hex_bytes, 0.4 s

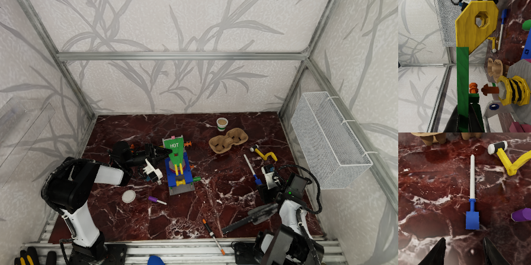R 277 827 374, -22 70 67, 95 2 30, 47. L -127 708 467, 97 -1 23, 1 100 0, 10. Camera 892, 0 78 63, 100 0 0

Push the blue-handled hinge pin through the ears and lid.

7A283184B7E47EB8157F17FC7FD802800800800FFF
